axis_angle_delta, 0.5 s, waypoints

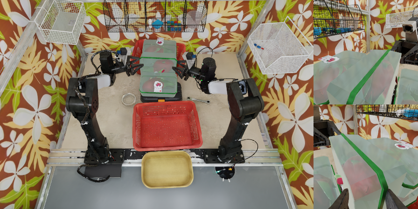R 451 -75 196, 54 83 -9, 84 -54 1, 48. L 468 129 205, 43 -90 -11, -90 -43 -2, 49. Camera -185 27 887, 49 1 -87, 0 -100 -1

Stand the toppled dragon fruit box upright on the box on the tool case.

right position: 0.0 0.0 -0.2; rotation: -0.89 0.15 0.43 0.4; gripper: 4.4
left position: -0.4 0.2 -0.8; rotation: 0.07 0.92 -0.38 1.9; gripper: 4.4
